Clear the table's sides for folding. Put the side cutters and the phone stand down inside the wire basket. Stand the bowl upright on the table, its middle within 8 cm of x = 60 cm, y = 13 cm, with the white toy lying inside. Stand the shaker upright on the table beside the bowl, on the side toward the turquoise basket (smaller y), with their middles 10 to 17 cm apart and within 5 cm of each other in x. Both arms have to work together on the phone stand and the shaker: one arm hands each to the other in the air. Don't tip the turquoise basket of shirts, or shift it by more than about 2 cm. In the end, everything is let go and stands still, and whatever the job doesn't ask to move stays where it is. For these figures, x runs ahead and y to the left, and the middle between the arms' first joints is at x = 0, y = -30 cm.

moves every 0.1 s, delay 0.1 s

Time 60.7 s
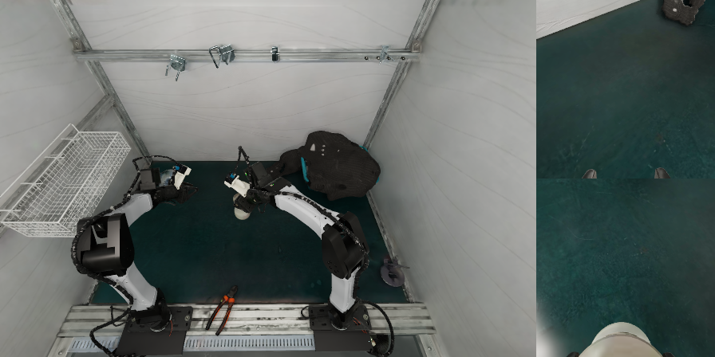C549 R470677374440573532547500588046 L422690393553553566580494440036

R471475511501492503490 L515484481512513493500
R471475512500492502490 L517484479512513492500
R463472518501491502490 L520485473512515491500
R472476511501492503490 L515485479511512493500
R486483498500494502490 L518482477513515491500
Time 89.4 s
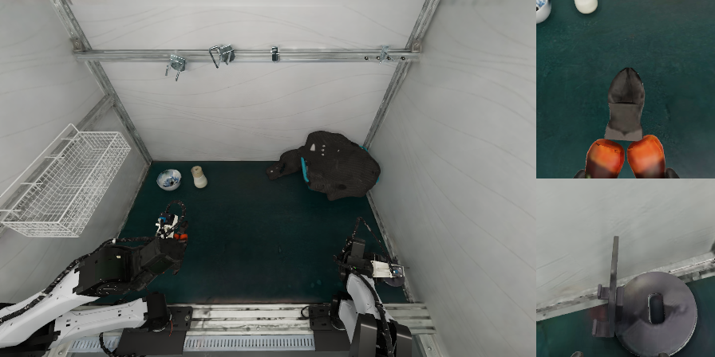C549 R609706315587546516495543410041 L429658322501565576599509492046

L487426533512507498490
L487425533513508497490
L484424531514510497490
L482423530516510496490
L478422527517511497490
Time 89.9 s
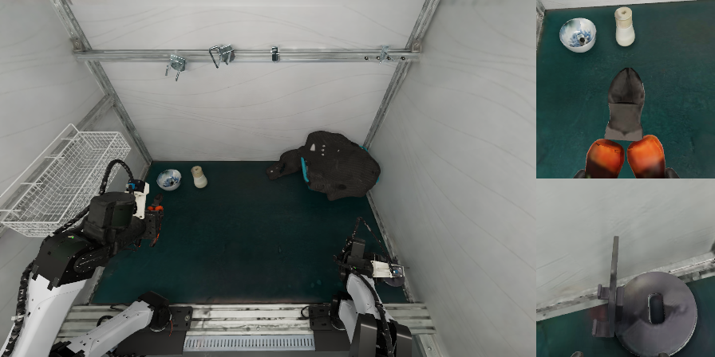C549 R609706315587546517495543410041 L414637333492563577600508503046

L477424524518512498490
L472427520518512499490
L471432517519513500490
L476441512518514502490
L482448510517515503490
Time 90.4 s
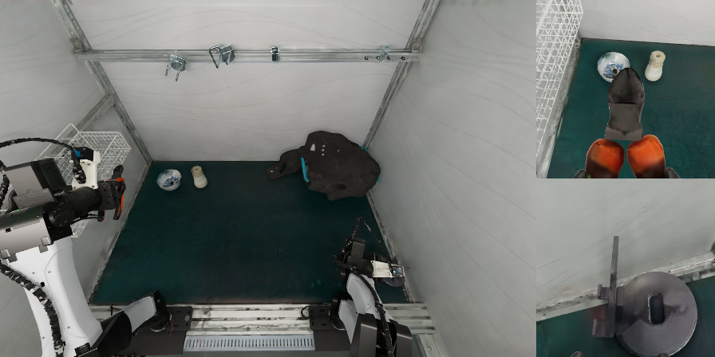C549 R609706315587546517495543410041 L394620341489557581599503512046

L486452508517514504490
L497458505516513505490
L493460504516511506490
L487462504515509506490
L476461506515507506490
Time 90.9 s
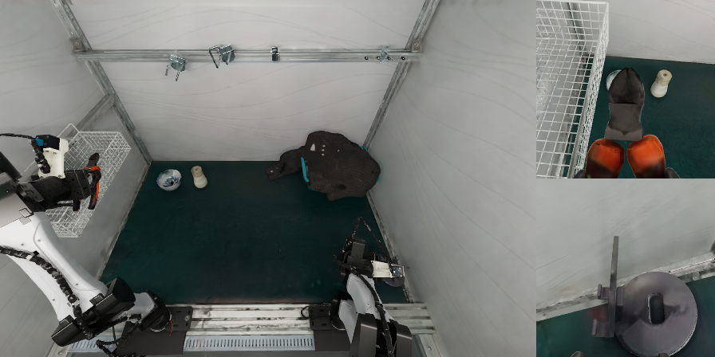C549 R609706315587546517495543410041 L382612344493552585600499509046

L483467506514507506490
L484471507513508506490
L483471506514507506490
L477469507515506507490
L482472507514506507490
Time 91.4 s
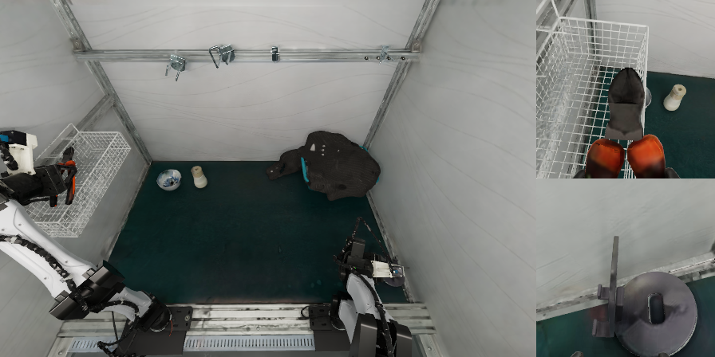C549 R609706315587546517495543410041 L367610345491548587599496513046

L486473508513507509490
L489471508514507510490
L490470508514507511490
L491471508513506511490
L494472508512506511490
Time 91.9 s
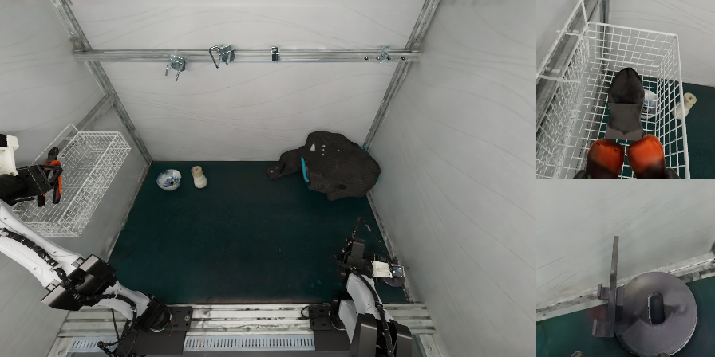C549 R609706315587546517495543410041 L358611346491545589599492514046

L496471507512506511490
L498470506512506512490
L499470506512506511490
L499471506512506511490
L499472506512506510490
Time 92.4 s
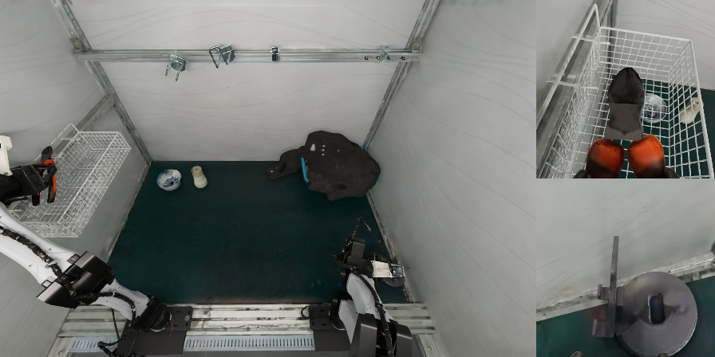C549 R609706315587546517495543410041 L353611347489543590599493515046

L500472505511506510490
L503474505510506509490
L505475505509506508490
L507474505510506509490
L508472504510506510490
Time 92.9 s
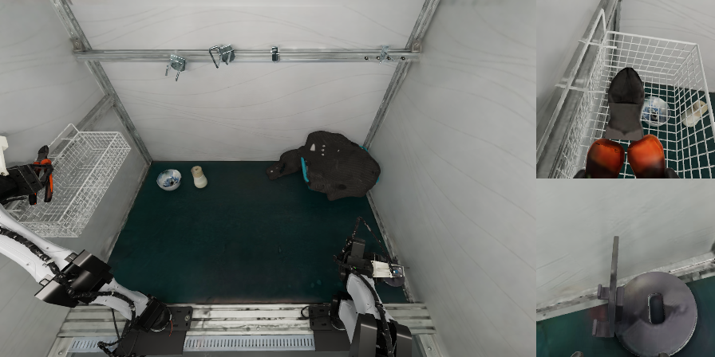C549 R609706315587546517495543410041 L351611348489542590599493515046

L508472504510506510490
L509475503508506508490
L508479501507504507490
L506485500505503505490
L502496501
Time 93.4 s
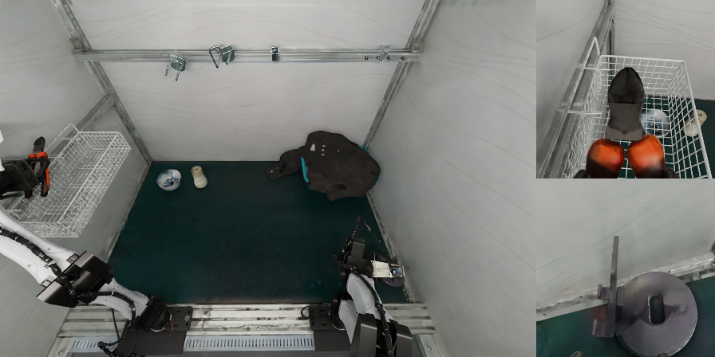C549 R609706315587546517495543410041 L353604349491533594600501510046

hold
L498504500
L499505499
L499504499
L499503499
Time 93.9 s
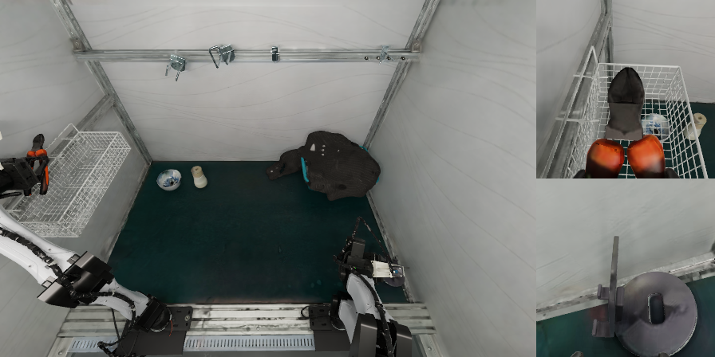C549 R609706315587546517495543410041 L352604350491532594600501509046

hold
hold
R503503504500502500500 L499517500493497499490
R507507508500504500500 L499532501486494499490
R507506509501504499500 L498534501485494499490
R509504507503504499500 L498540501482495499490
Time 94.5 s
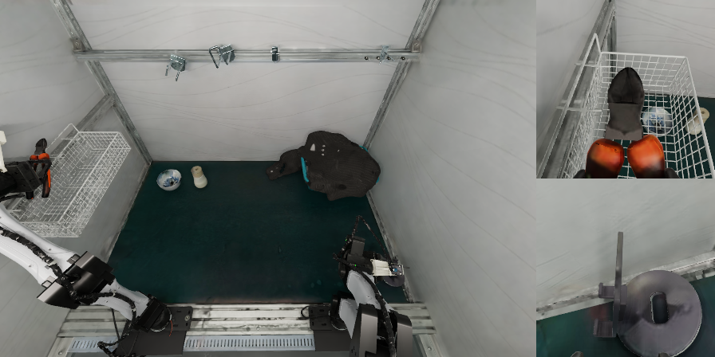C549 R610708316587547515494540408041 L352608349489537592599500511045

R509499505505504498500 L497544499480495499490
R509499504505503498500 L497544499481496499490
R508501503502502499500 L498548498480497498490
R508502502 L498549496479498499490
R506503501 L499540496482499500490
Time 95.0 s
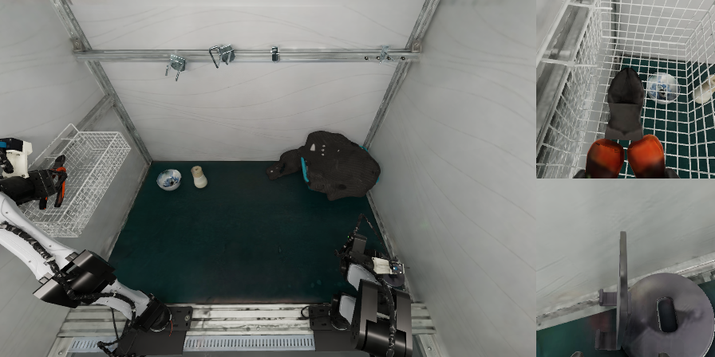C549 R612709318588546512491542410041 L352622349488556582599500515045

R506504501 L500540496481499500490
R506505501 L500539496482499500490
R505506500 L500535497484499499490
R505507500 L499533497485499499490
R505508500 L498529497486500500490
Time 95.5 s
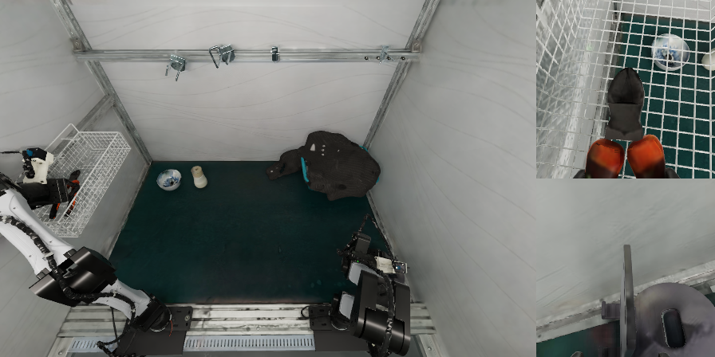C549 R615709319589545512490544411041 L353634348488570571599502515045

R503508499 L499525498489500499490
R503509499 L499520498491500499490
R504509499 L498516498493500498490
R506511497 L499513499494500499490
R506511498 L500512499495500498490
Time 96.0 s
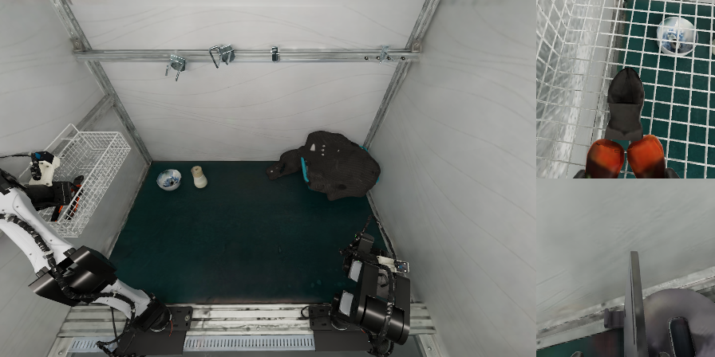C549 R618710319589545512490544411041 L353638348487574566599504515045

R505510498 L499512500495500498490
R504510498 L500510500496500498490
R504509498 L500508500497500499490
R504510498 L500504499
R504510497
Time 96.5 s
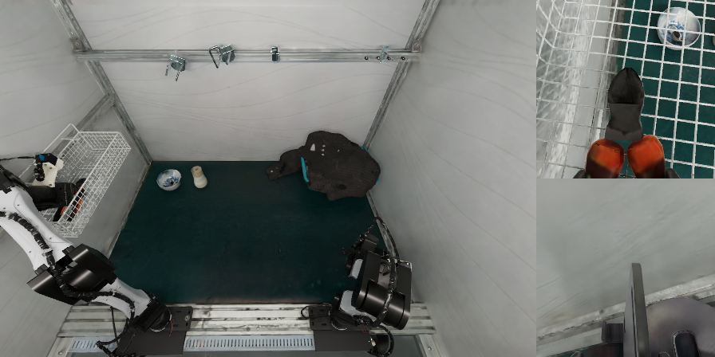C549 R621711320589545511490543410041 L352641348488577563599503515045

R504509498
R501508498 L501498500
R499507498 L501498500
R498506497 L501498500
R498506496
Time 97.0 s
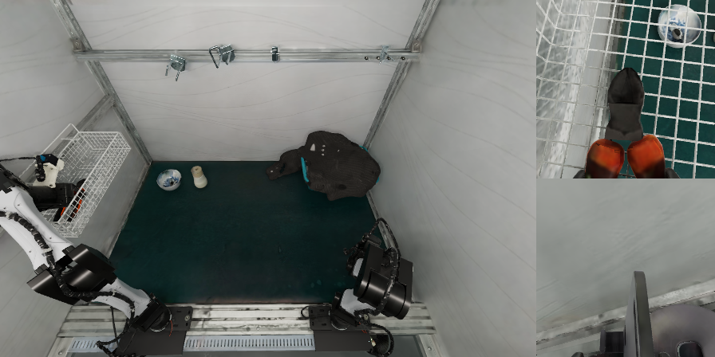C549 R623712320589545512490544411041 L352641348488577562599503515045

R497507495
R497507494
R497506495
R498504497
hold
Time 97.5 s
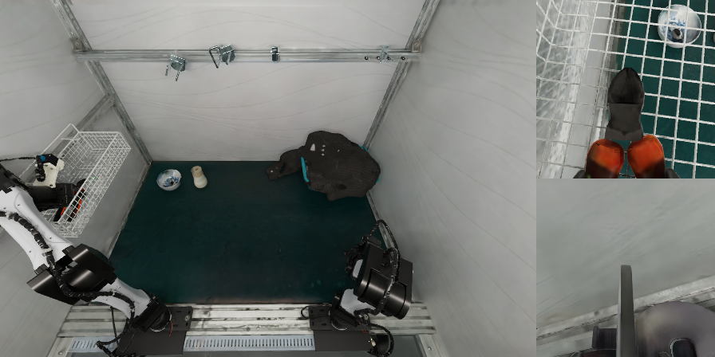C549 R622714319588545512491543410041 L352641348488577562599503515045

hold
hold
hold
hold
R500500500500500500460 L500499500500500500514
R500500500500500500460 L500499500500500500513
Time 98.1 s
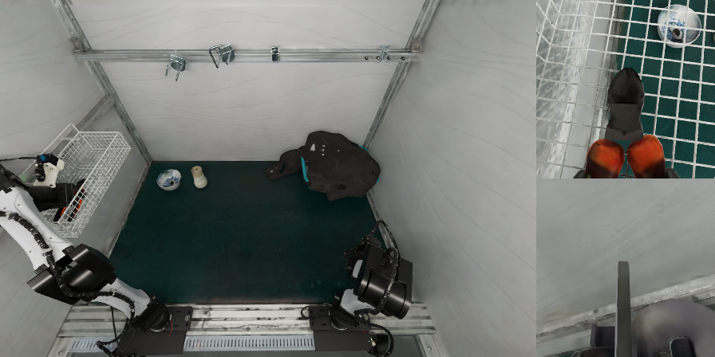C549 R622714319588546513491543410030 L352641348488577562599503515046

R500500500500500500481 L500498500500500500513
R500500499500500500490
R500500499500500500490
R500500499500500500490
R499496499 L500487499506500500500
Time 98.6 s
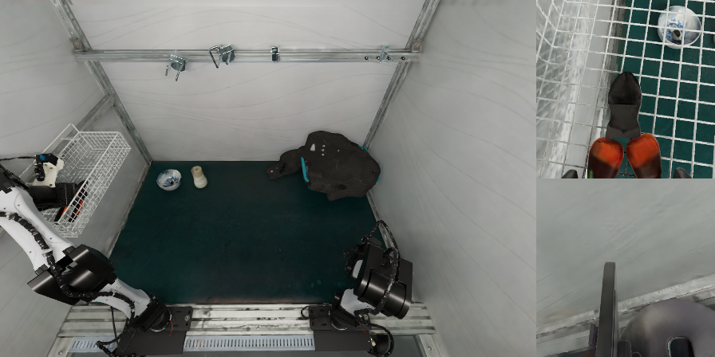C549 R622714319588546513491543410011 L352640348487577563599504515058

R498492499 L500475497512500500500
R497489499 L500462497519500501500
R496487500 L501451498524500502500
R497491501 L502459501520501502500
R498490501 L503458504520502502500
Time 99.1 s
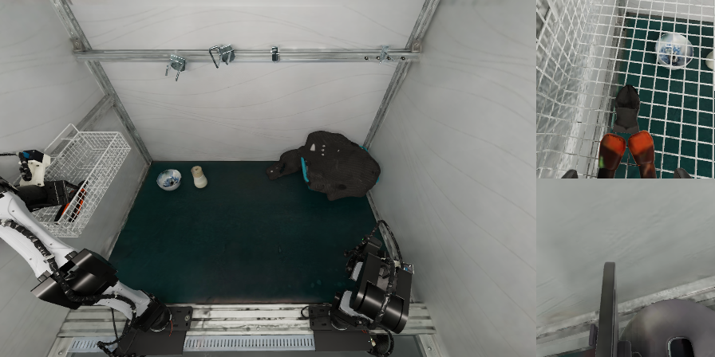C549 R621712318588546513491543410011 L352631346486566573599503516058

R498487503 L501457505521503502500
R499485505 L499464504518502501500
R498482506502500498490 L507460503519504502500
R496482506501499499490 L517457503520506502500
R497484505 L515465502516505501500
